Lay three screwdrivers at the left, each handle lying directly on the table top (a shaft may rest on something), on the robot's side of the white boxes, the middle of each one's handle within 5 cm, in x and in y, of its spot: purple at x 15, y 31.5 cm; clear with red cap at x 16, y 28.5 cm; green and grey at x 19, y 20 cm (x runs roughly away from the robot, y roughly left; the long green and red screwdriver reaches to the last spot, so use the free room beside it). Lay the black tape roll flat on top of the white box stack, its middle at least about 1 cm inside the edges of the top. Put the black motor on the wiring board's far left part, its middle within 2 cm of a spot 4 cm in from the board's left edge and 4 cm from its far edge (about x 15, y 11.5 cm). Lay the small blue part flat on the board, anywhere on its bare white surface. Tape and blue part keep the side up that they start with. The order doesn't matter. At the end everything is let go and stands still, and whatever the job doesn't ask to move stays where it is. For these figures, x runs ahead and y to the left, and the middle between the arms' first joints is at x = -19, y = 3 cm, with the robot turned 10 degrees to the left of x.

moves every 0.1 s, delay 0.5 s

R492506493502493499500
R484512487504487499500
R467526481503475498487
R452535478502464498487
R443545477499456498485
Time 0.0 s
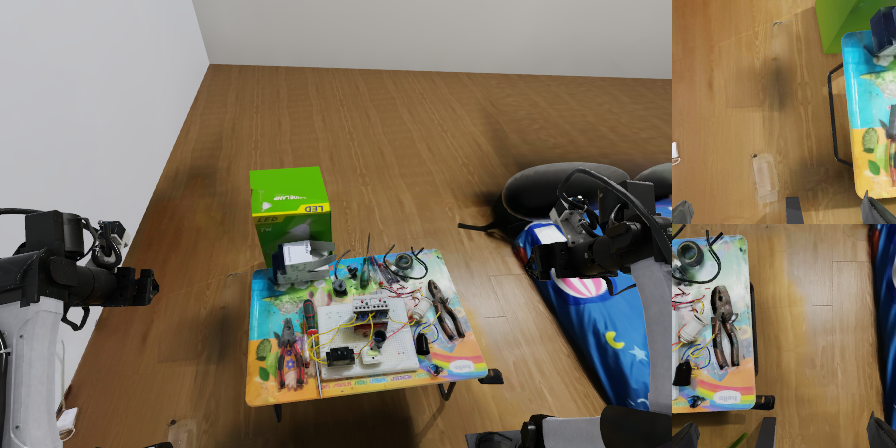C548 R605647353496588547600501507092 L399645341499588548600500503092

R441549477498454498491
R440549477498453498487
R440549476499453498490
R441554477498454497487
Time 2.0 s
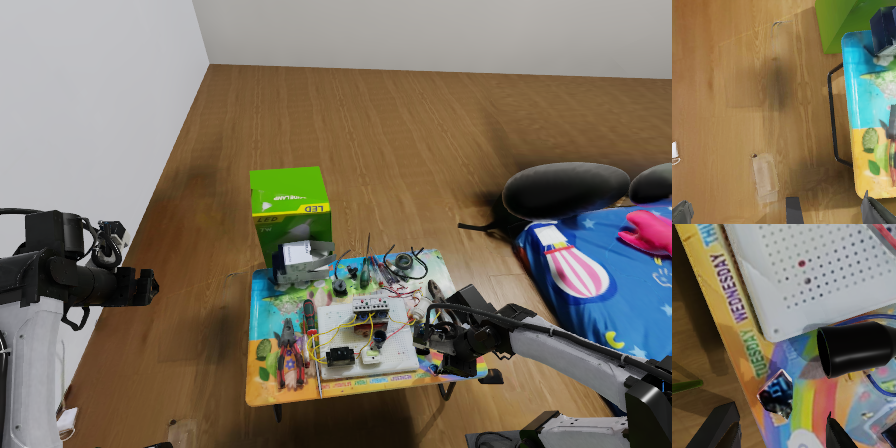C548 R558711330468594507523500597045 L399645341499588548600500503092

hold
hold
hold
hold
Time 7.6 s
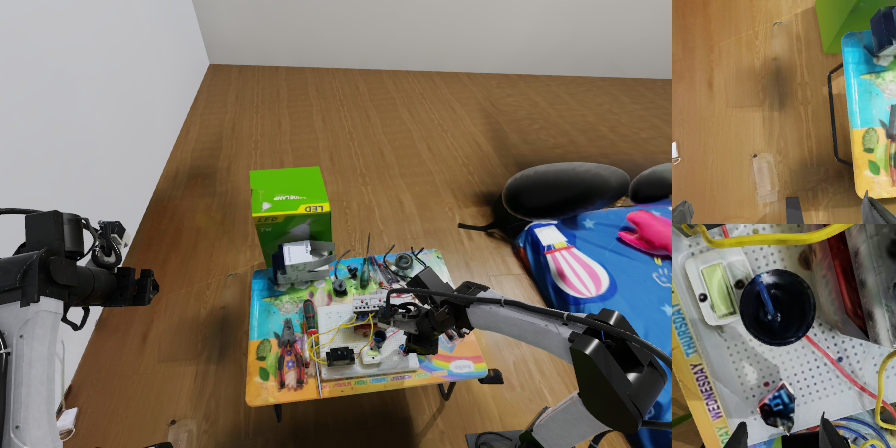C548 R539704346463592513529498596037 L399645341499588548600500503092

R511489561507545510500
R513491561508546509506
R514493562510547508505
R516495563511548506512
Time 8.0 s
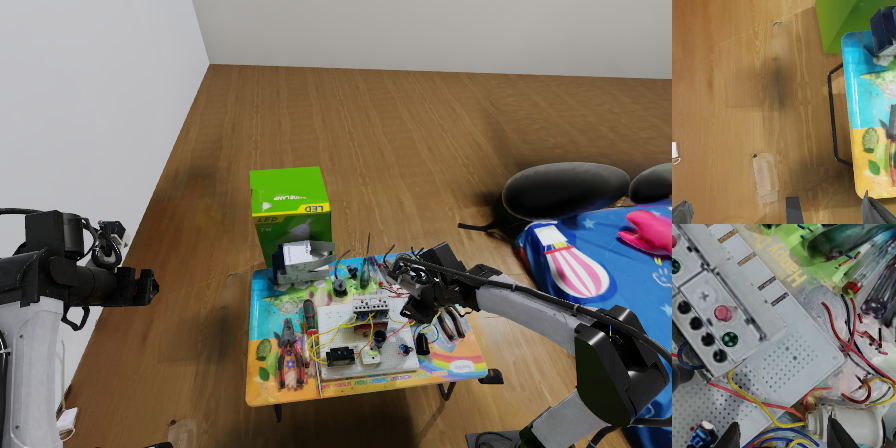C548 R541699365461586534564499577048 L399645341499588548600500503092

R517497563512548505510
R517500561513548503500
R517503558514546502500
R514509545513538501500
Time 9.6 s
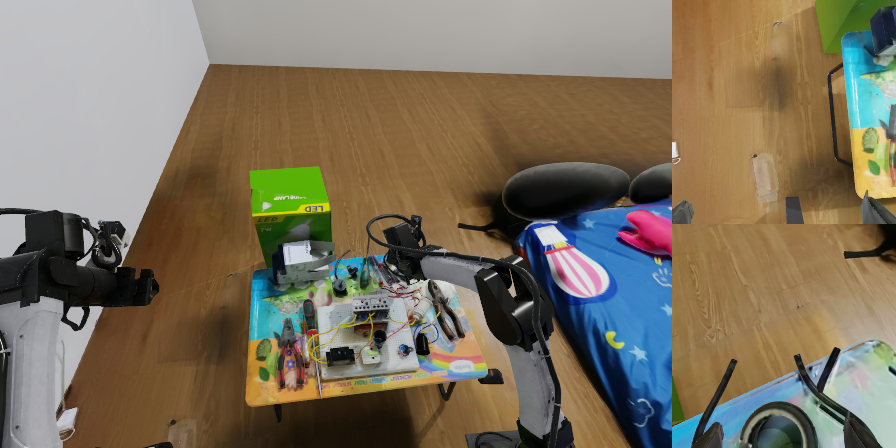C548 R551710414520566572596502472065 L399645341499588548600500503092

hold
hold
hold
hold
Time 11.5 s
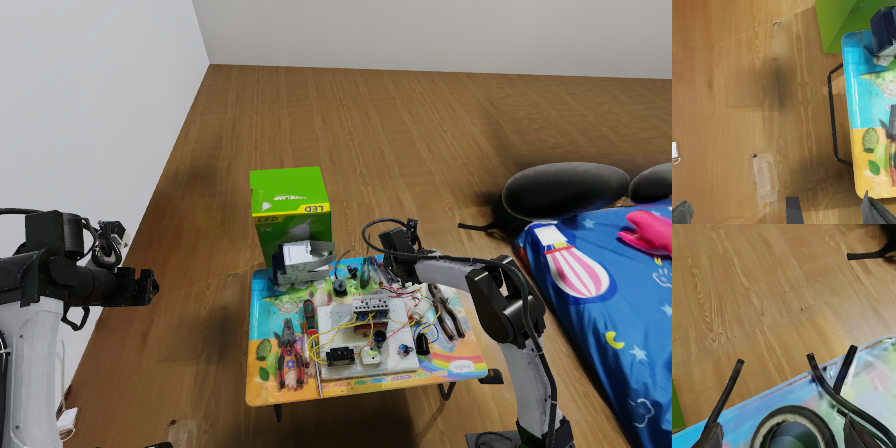C548 R548715415520564574596502472065 L399645341499588548600500503092

R504511493
R504511493
R503509495
R502505497
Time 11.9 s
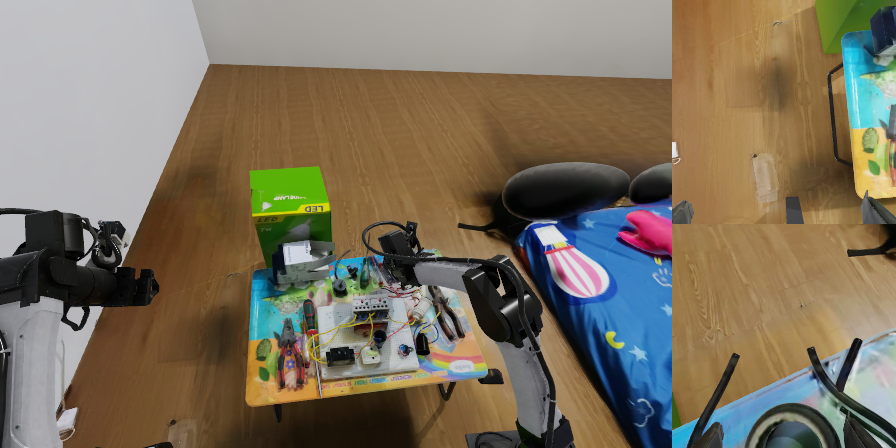C548 R548716415520564574596502472065 L399645341499588548600500503092

R501503499
hold
hold
hold
R500501500500500501460
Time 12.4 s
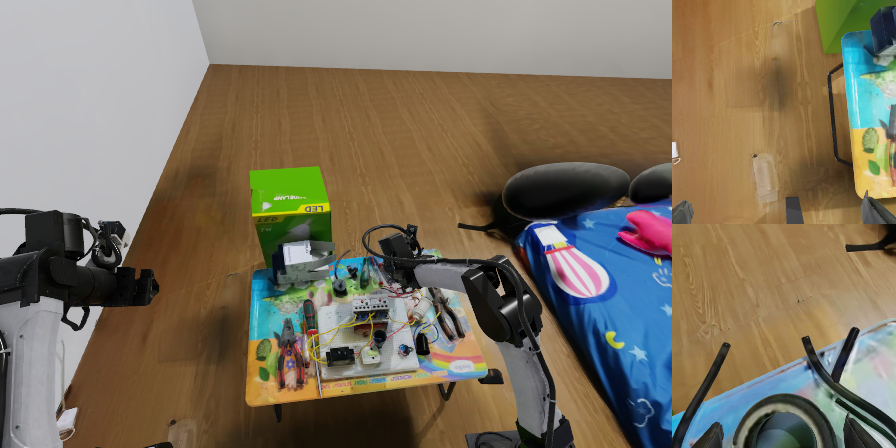C548 R549719413521565573596501472065 L399645341499588548600500503092

R500501500500500500460
R500501500500500500460
R500500500500500500460
R500501500500500500460
R498474503502500502490
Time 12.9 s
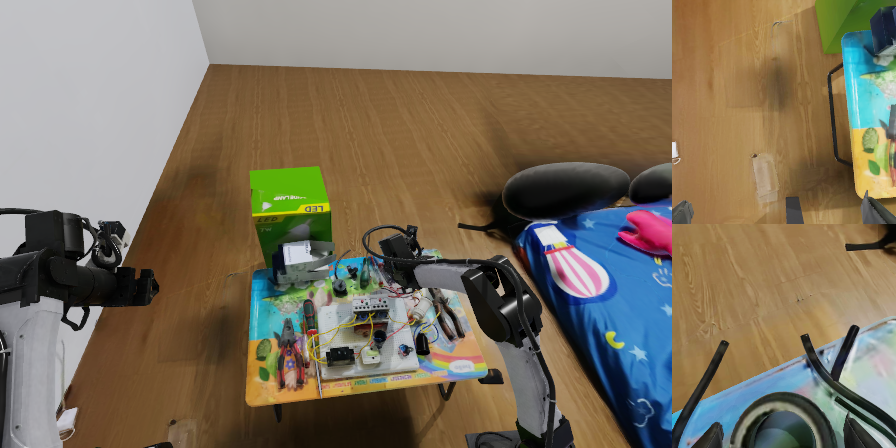C548 R549719413521565573596501472054 L399645341499588548600500503092

R497448506504500503490
R485424513506496503490
R471401524510493504490
R449399526512485505490
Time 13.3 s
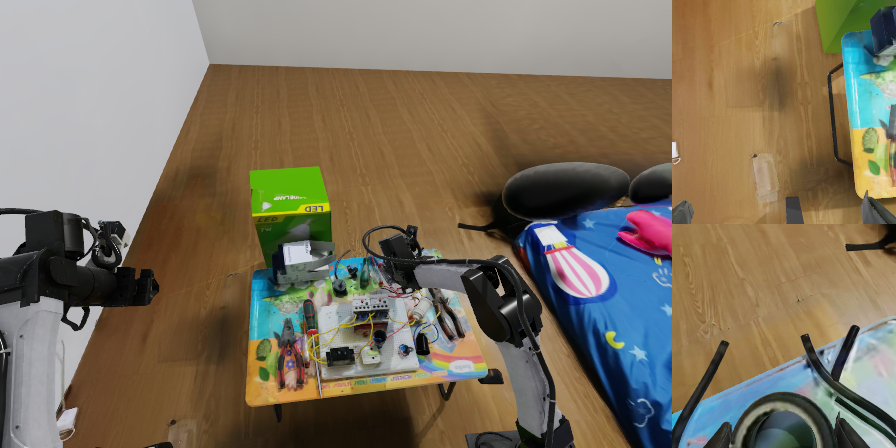C548 R549719413521565573596501472054 L399645341499588548600500503092

R434410520511478503490
R423425507509471502490
R417436500507467501490
R414449494506464500490
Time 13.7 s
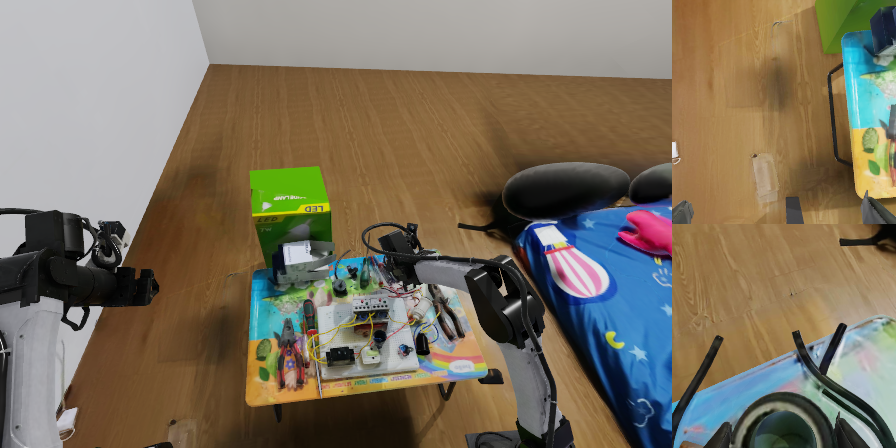C548 R549715413523568570596497472054 L399645341499588548600500503092

R411459491506462500490
R410474487505460499490
R408482483504459499490
R408488480504458500490
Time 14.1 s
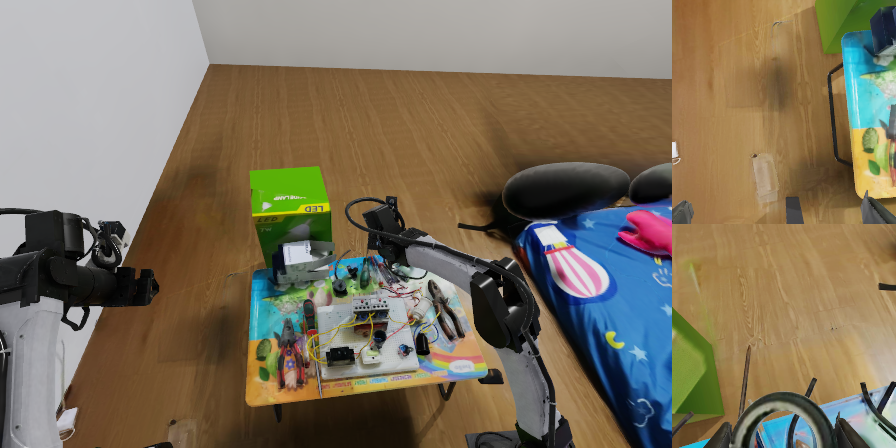C548 R529692418505562578600502492054 L399645341499588548600500503092

R408490477504458501490
R420499478504463501490
R431505479504468501490
R455512483502477500490
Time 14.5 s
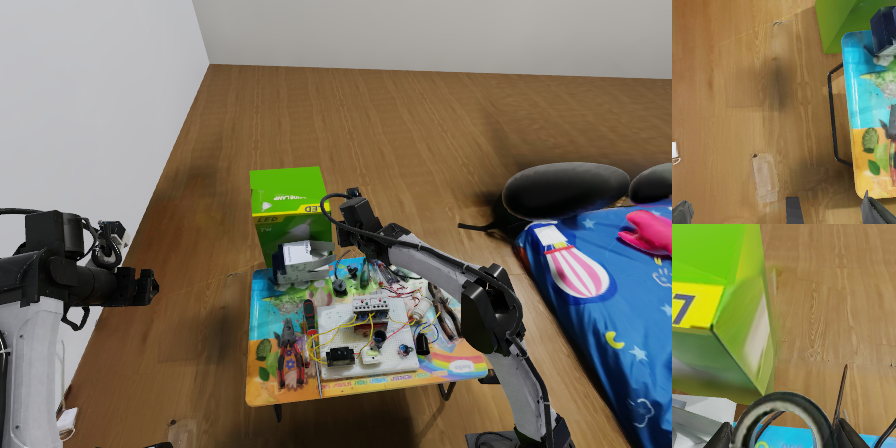C548 R499683414473558577595502532054 L399645341499588548600500503092

R473514488501485501490
R486506493502491502490
R492500496502494502490
R495498495501495501490
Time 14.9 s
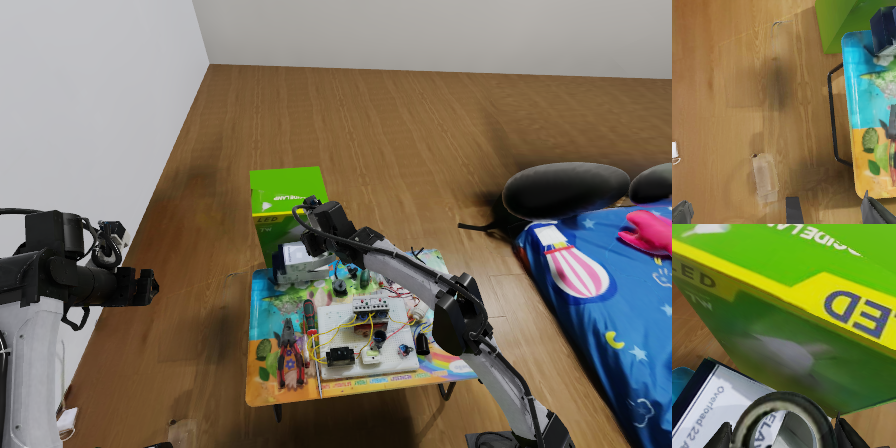C548 R473688408448558563578501563054 L399645341499588548600500503092

R496494495501496501490
R497493495500496500490
R497493495500496500490
R497492495500496500490
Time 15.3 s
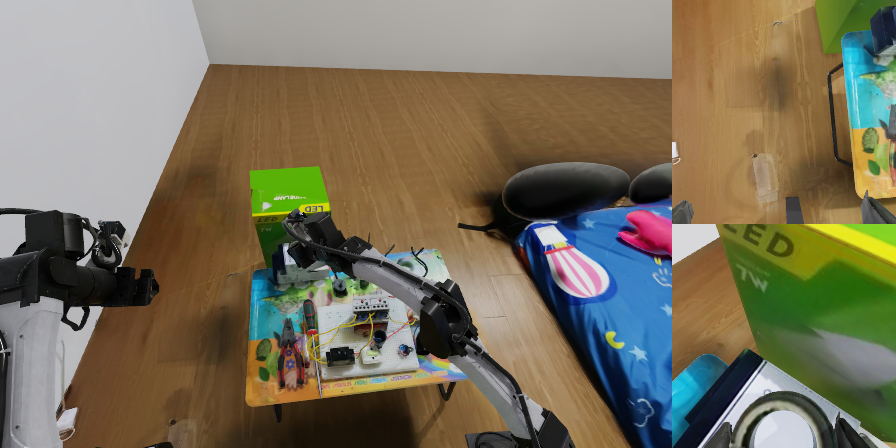C548 R468695406442558558571501570054 L399645341499588548600500503092

R497493495500496500490
R497492495500497500490
R497492496
R498492497
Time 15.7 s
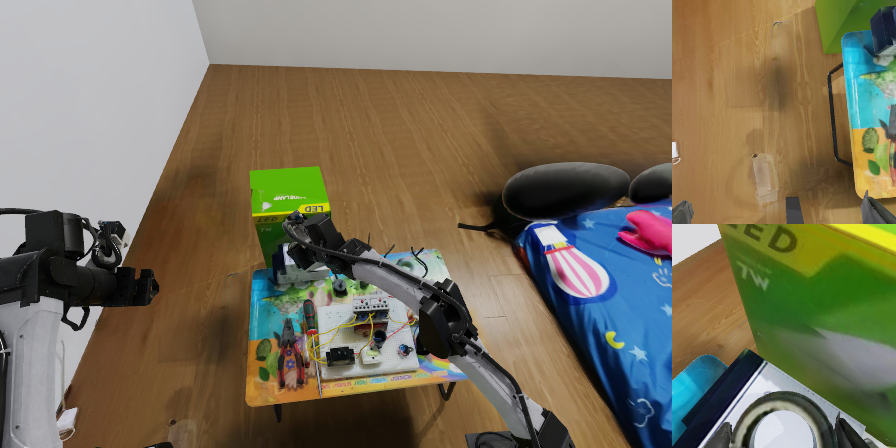C548 R467695406442557558571501570054 L399645341499588548600500503092

R498493498
R498493499
R498493499
R499493499
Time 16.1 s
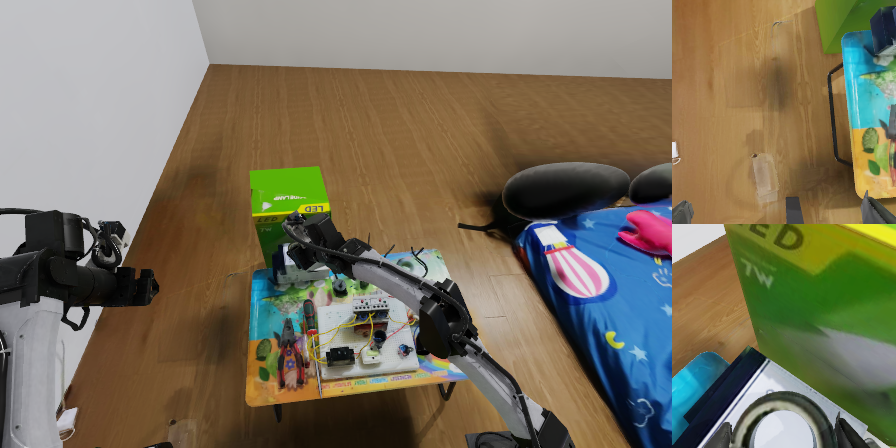C548 R467696406442558557570500571054 L399645341499588548600500503092

R499493499
R499493499
R499494500
R499494500
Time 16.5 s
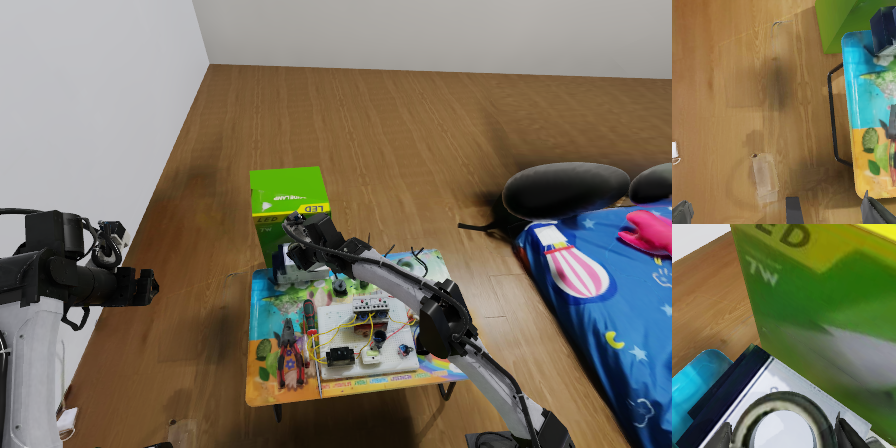C548 R467695405441558556569500573054 L399645341499588548600500503092

R500494500
R500495501
R501495501
R502496502
R502496502
R502497502
R501497502
R502498503
R501499502
R501499502
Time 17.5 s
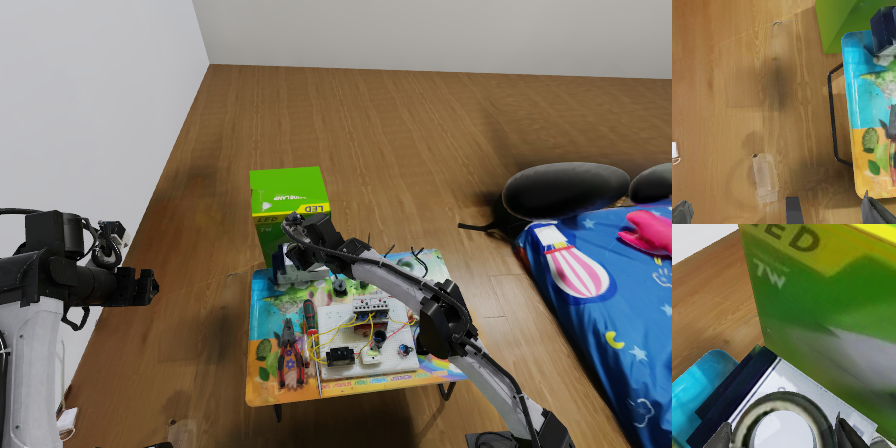C548 R466695404440558556569500573054 L399645341499588548600500503092

R501499502
R501499502
R501499502
R501499502
R501499502
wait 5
R500499501500500501514
R500499501500500501512
R500500500500500500510
hold
hold
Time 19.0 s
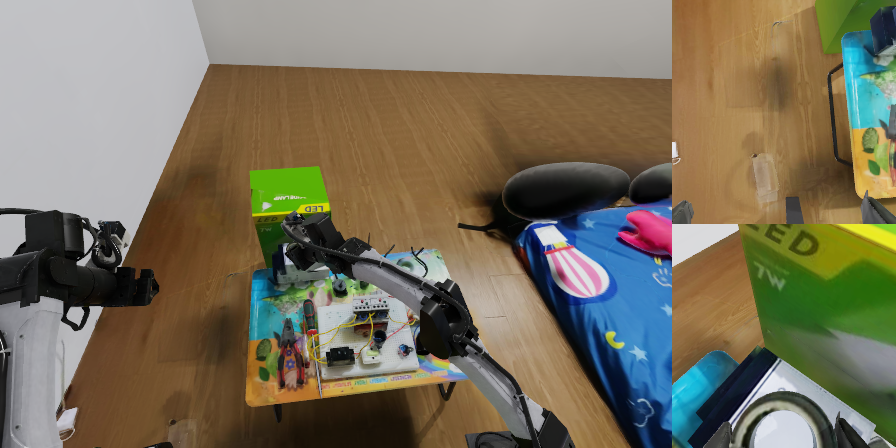C548 R466694404440557556569500573054 L399645341499588548600500503092

hold
R501484500500500501500
R502468499
R522449491500501501500
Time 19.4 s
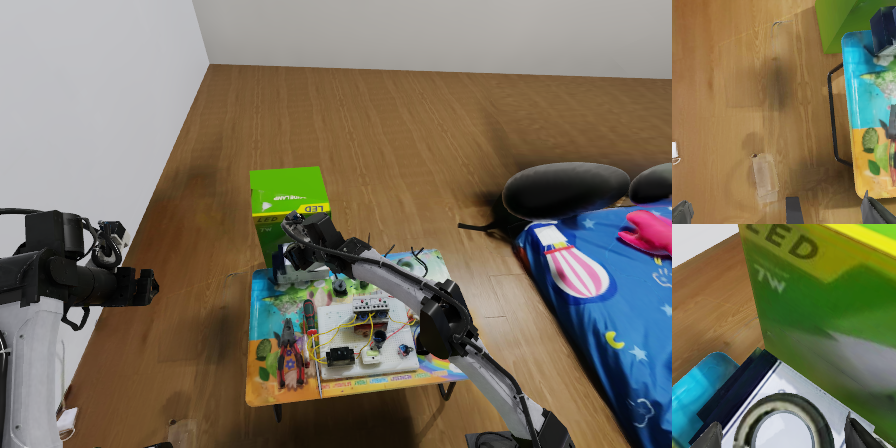C548 R466694404440557556569500573066 L399645341499588548600500503092

R542444484499503499500
R562468473489507491492
R571482470483511486492
R564523471476515481500
R555558475471517478500
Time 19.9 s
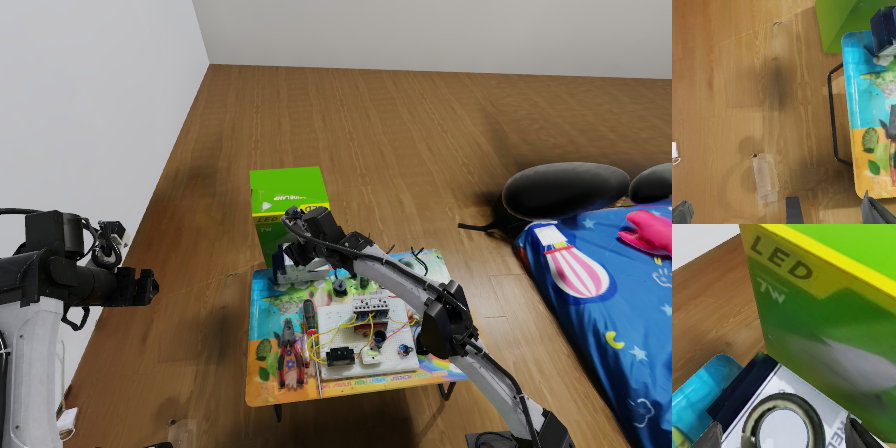C548 R468683403439556557569500573066 L399645341499588548600500503092

R535582483473517479500
R519587492477517484500
R506588498484512487500
R499583500488508490500
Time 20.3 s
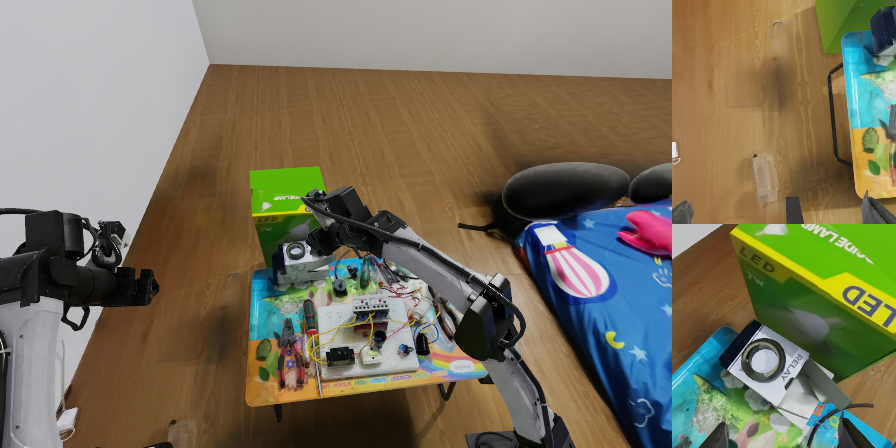C548 R487670394449568552573502568058 L399645341499588548600500503092

R499565501493505493500
R502556498495503494500
R505547495495502493500
R507540493494501492500
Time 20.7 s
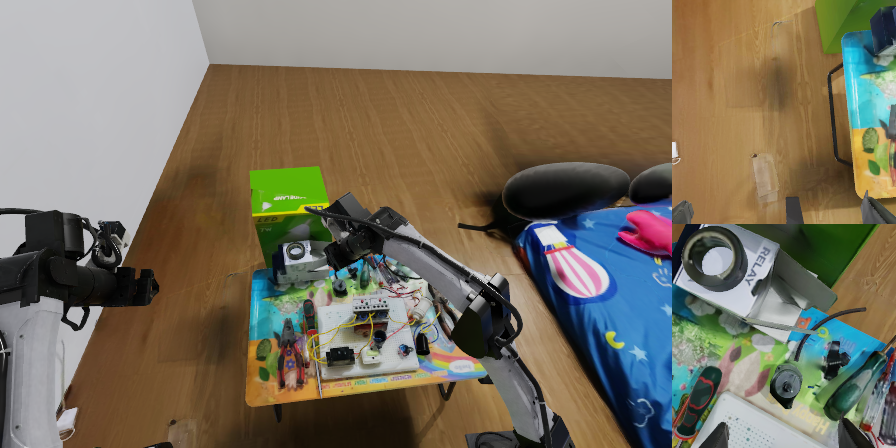C548 R498689387473589536583503555058 L399645341499588548600500503092

R505531495496501494500
R505531495496501494500
R505531495496501494500
R505530494496501493500
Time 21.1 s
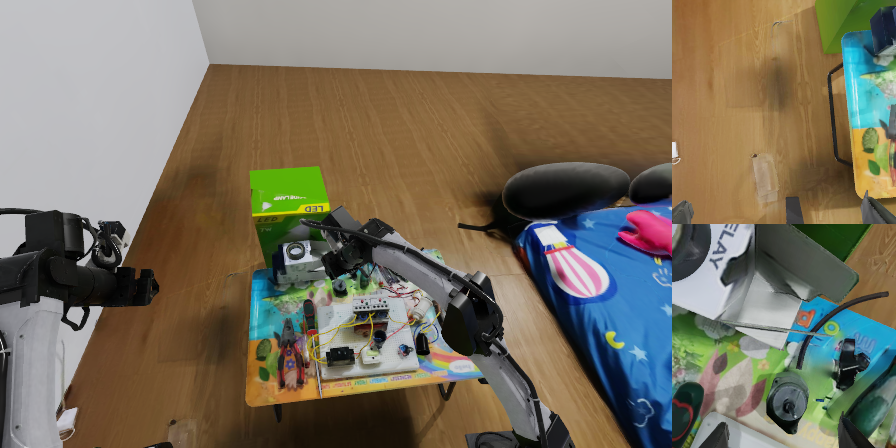C548 R497699389474590535585504552058 L399645341499588548600500503092

R504527495496501494500
R503522495497500495500
R501514495498500497500
R500505497
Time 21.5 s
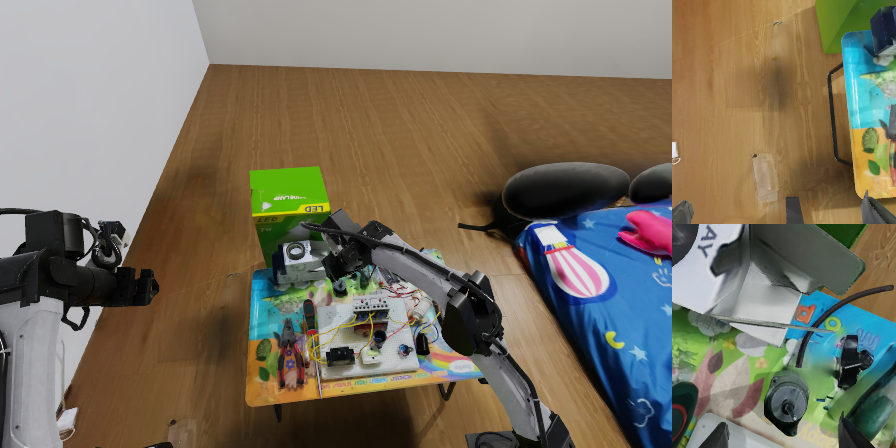C548 R497700389475590535585504552058 L399645341499588548600500503092

hold
hold
hold
hold
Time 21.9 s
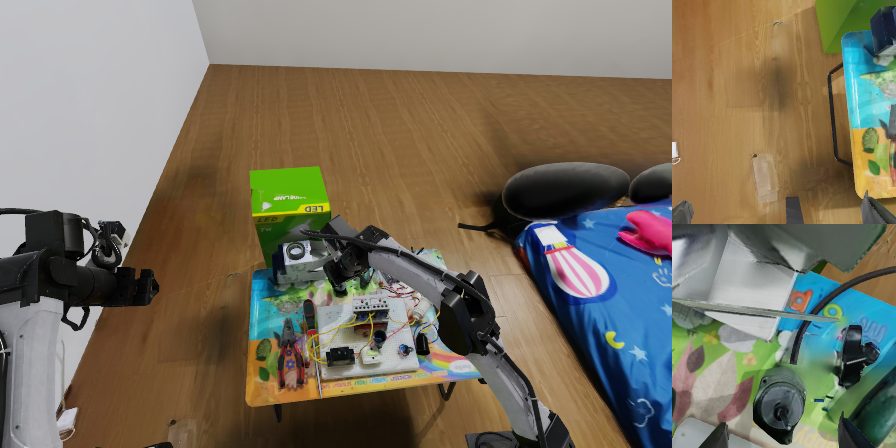C548 R499707388480593532586501551058 L399645341499588548600500503092

R499509500
R498519500
R500524499
R500523499
R500517499
R500514499
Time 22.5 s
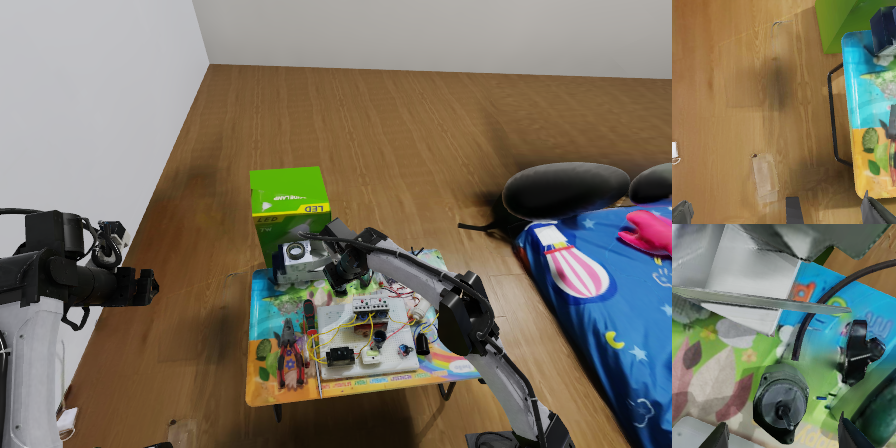C548 R498708387480592533586501551058 L399645341499588548600500503092

R500508499
R500505499
R500503500
R499502500
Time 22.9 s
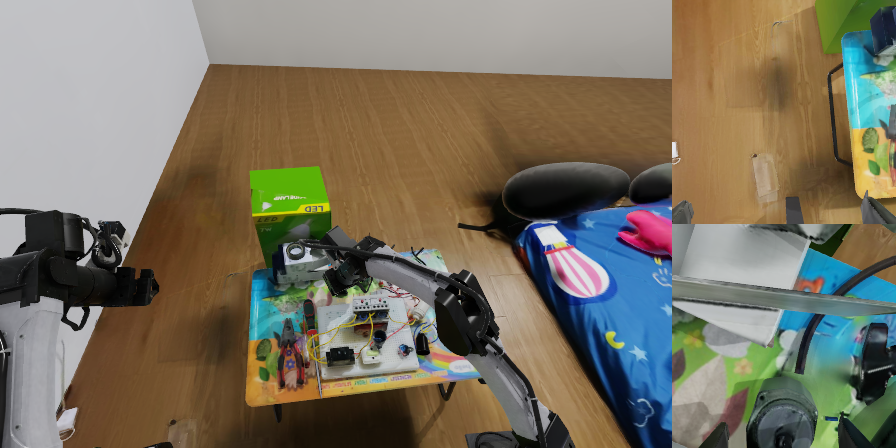C548 R498716387480592533586501551058 L399645341499588548600500503092

R499502500
hold
hold
hold
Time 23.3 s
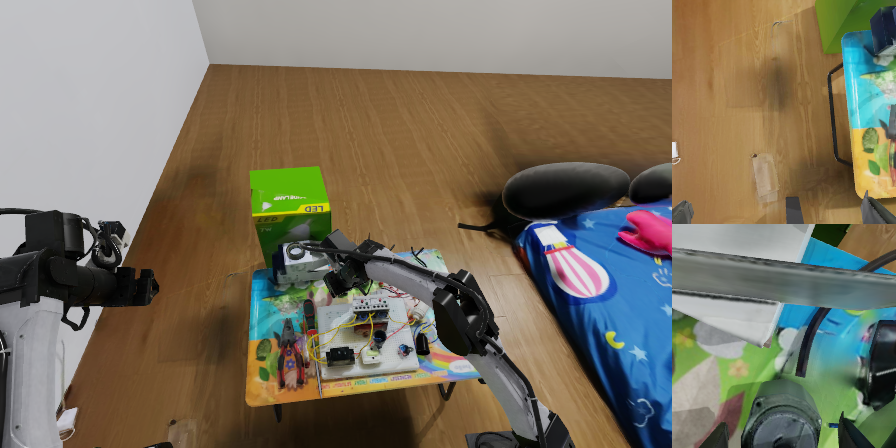C548 R499717387480592533586501551058 L399645341499588548600500503092

hold
hold
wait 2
R500499500500500500460
R500499500500500500460
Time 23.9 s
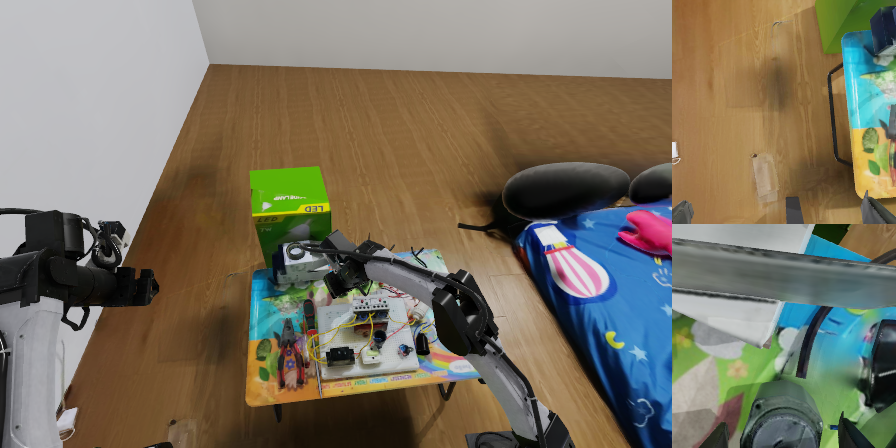C548 R499718387480593532586501551058 L399645341499588548600500503092

R500499500500500500460
R500499500500500500460
R500499500500500500460
R499493501500507501490
R498486502500515501490
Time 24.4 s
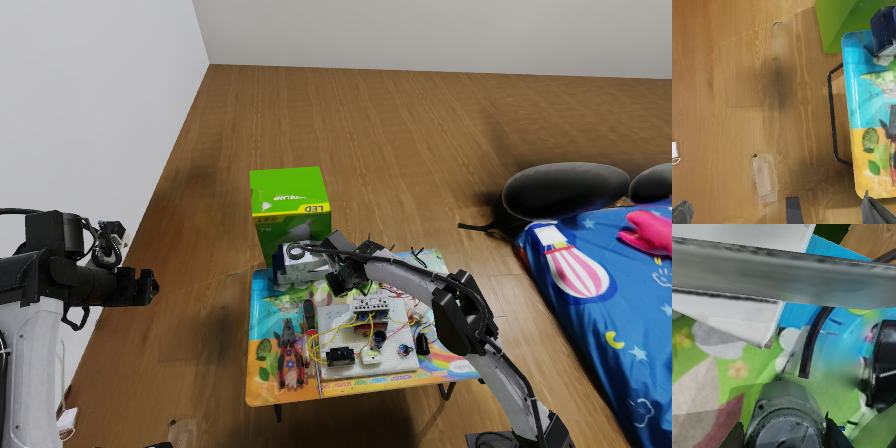C548 R499718387480593532586501551042 L399645341499588548600500503092

R499470507501522504490
R499455514504526507490
R496421515508525514490
R494396514512523519490
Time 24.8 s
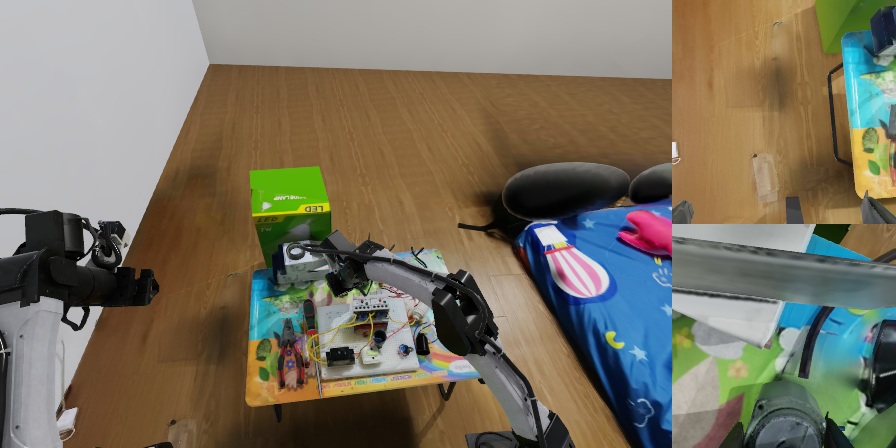C548 R499718387481593532587501550042 L399645341499588548600500503092

R485411486511528518490
R476428459510535517490
R474472438505538510490
R479512432500539504490
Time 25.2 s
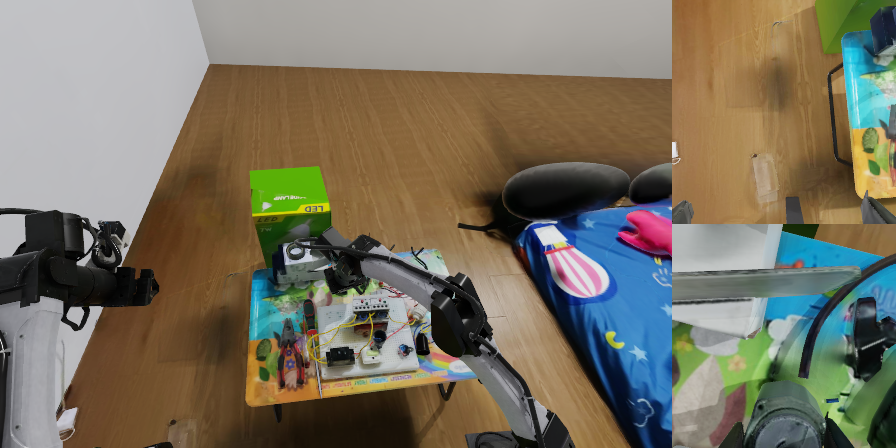C548 R499712387487593533594502534042 L399645341499588548600500503092

R498536455496534498490
R512544479495529496490
R518541500496521496490
R519531508497514496490
